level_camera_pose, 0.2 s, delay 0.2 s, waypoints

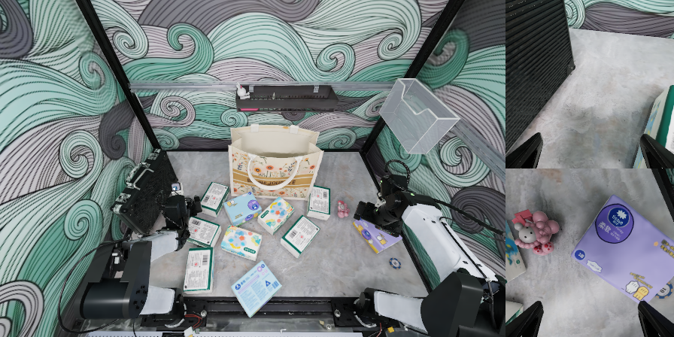R 433 683 321, 11 97 24, 87 2 -50, 93. L -285 720 438, -23 47 85, 97 3 25, 94. Camera 802, 0 76 65, 100 0 0
R608671330511597524587502450093 L429680359477547585597503525094

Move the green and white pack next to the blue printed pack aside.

R587671326511598516578502438094 L429680360
